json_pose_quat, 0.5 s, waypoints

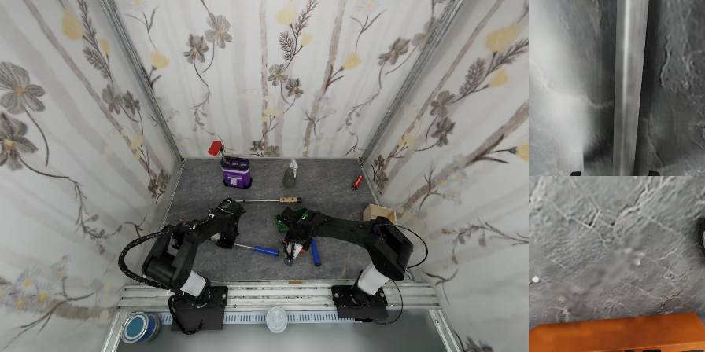R 194 -73 39, 4 6 -100, 44 89 7, 6. L 208 215 22, 1 1 -100, 98 -20 0, 34. Camera -112 73 897, 63 -2 -78, -1 -100 1
{"right": {"position": [0.194, -0.073, 0.039], "rotation": [0.012, 0.227, 0.973, 0.035], "gripper": 0.006}, "left": {"position": [0.208, 0.215, 0.022], "rotation": [0.003, -0.776, -0.631, -0.006], "gripper": 0.034}}

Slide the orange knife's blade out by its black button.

{"right": {"position": [0.196, -0.073, 0.027], "rotation": [0.010, 0.231, 0.972, 0.030], "gripper": 0.005}, "left": {"position": [0.211, 0.216, 0.017], "rotation": [0.004, -0.778, -0.628, -0.007]}}
